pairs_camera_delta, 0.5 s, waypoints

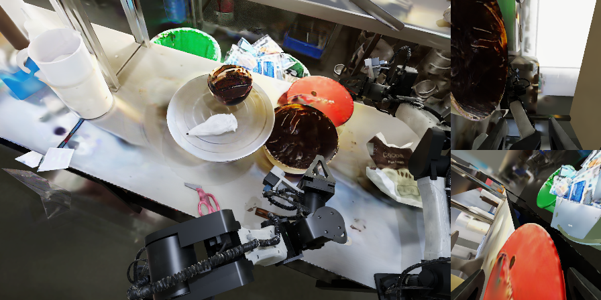R 432 -243 938, -86 -35 37, 40 0 92, 87. L 219 36 614, 28 -82 49, 1 -51 -86, 43. Camera 745, 1 -46 -89

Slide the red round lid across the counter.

R: position x=+3 y=-23 z=-40 rotation rx=-6.5 ry=-4.9 rz=+5.0 grip=-35 | L: position x=+0 y=-1 z=+0 rotation rx=-0.2 ry=+0.2 rz=-0.6 grip=-1
